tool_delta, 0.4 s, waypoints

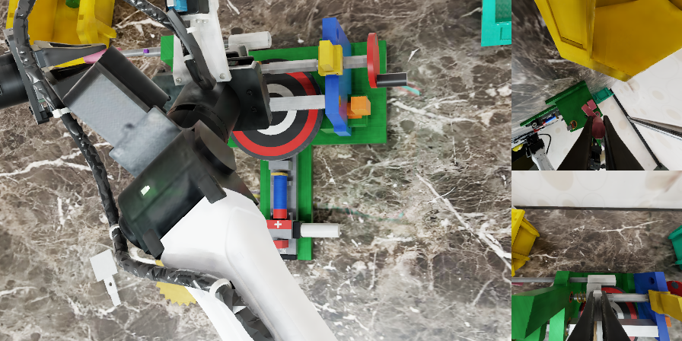R -208 556 162, -1 73 68, 100 1 1, 10. L -394 585 186, 74 58 35, 0 -52 86, 15. Camera 692, -31 95 8, 95 32 0

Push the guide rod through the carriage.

R500500500500500500490 L496500504501500500485
